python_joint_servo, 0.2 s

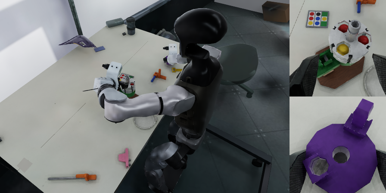R joints -16 -55 32 18 96 -7 -54, 268 -396 30, 39 -65 -65, -85 -53 2, 68. L joints -102 73 -107 -4 -78 9 -39, 299 58 202, 15 -74 -66, -98 -21 2, 60. Camera -109 506 825, 34 -54 -77, -84 -53 0
right.servo_j([-0.285, -0.967, 0.562, 0.312, 1.677, -0.122, -0.941])
right.gripper.move(0.068)
left.servo_j([-1.784, 1.266, -1.866, -0.072, -1.366, 0.150, -0.679])
left.gripper.move(0.060)

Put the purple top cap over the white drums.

right.servo_j([-0.285, -1.030, 0.529, 0.181, 1.706, -0.099, -0.987])
right.gripper.move(0.055)
left.servo_j([-1.696, 1.313, -1.860, -0.104, -1.369, 0.005, -0.653])
left.gripper.move(0.070)
